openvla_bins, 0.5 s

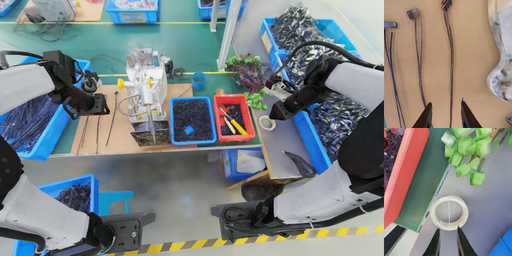R 311 -48 588, -15 29 95, 86 -43 27, 19. L -336 -60 579, 3 21 98, 100 -5 -2, 34. Camera 565, 4 -45 -89

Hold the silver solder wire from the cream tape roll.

129 129 132 127 126 127 48 128 128 133 127 129 129 92
